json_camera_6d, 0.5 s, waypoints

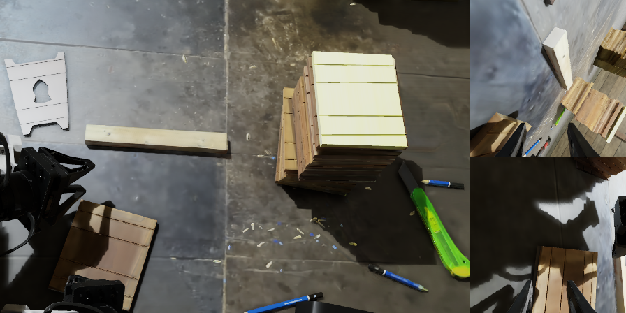R -216 186 795, -51 -22 83, 16 -97 -16, 37. L -220 31 843, 60 -17 79, 38 -80 -46, 45. Camera 871, 14 -39 -91
{"right": {"position": [-0.216, 0.186, 0.795], "rotation": [-0.843, -0.046, -0.536, 0.157, -0.974, -0.164], "gripper": 0.037}, "left": {"position": [-0.220, 0.031, 0.843], "rotation": [-0.706, -0.578, 0.411, 0.384, -0.799, -0.463], "gripper": 0.045}}

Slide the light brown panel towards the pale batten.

{"right": {"position": [-0.222, 0.189, 0.802], "rotation": [-0.843, -0.042, -0.536, 0.158, -0.972, -0.172], "gripper": 0.037}, "left": {"position": [-0.220, 0.032, 0.843], "rotation": [-0.707, -0.575, 0.412, 0.383, -0.801, -0.461], "gripper": 0.045}}
